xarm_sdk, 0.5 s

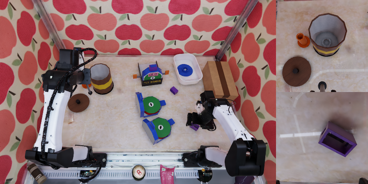R 166 -279 87, -5 13 -99, -14 -98 -12, 88. L 318 290 345, 65 2 -76, 0 -100 -2, 20. Camera -141 50 963, 51 -1 -86, 0 -100 1
right.set_servo_cartesian([166.5, -278.6, 86.7, -173.2, 3.7, -7.7])
right.set_gripper_position(798)
left.set_servo_cartesian([318.3, 290.2, 344.7, -178.2, -40.3, -1.1])
left.set_gripper_position(178)

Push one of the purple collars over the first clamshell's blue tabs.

right.set_servo_cartesian([174.8, -292.8, 99.9, -180.0, -4.1, -36.5])
right.set_gripper_position(806)
left.set_servo_cartesian([419.8, 377.1, 308.2, -179.6, -42.3, 0.3])
left.set_gripper_position(0)
